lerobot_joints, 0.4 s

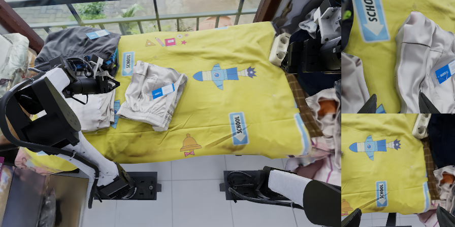R joints -14 78 99 -85 -5 -10, 275 -281 320, 46 -2 -89, -4 -100 0, 92. L joints 28 113 74 -42 45 31, 393 306 75, 43 -56 -70, -24 -82 51, 49. Camera -10 8 724, 38 9 -92, 0 -100 -9
{"right_j1.pos": -13.9, "right_j2.pos": 77.9, "right_j3.pos": 99.2, "right_j4.pos": -84.7, "right_j5.pos": -5.2, "right_j6.pos": -10.3, "right_grip.pos": 100, "left_j1.pos": 28.3, "left_j2.pos": 113.0, "left_j3.pos": 73.9, "left_j4.pos": -42.0, "left_j5.pos": 44.9, "left_j6.pos": 31.1, "left_grip.pos": 54}

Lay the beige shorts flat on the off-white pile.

{"right_j1.pos": -13.9, "right_j2.pos": 77.9, "right_j3.pos": 99.2, "right_j4.pos": -84.7, "right_j5.pos": -5.2, "right_j6.pos": -10.3, "right_grip.pos": 100, "left_j1.pos": 27.2, "left_j2.pos": 113.7, "left_j3.pos": 70.8, "left_j4.pos": -38.9, "left_j5.pos": 46.3, "left_j6.pos": 28.1, "left_grip.pos": 55}
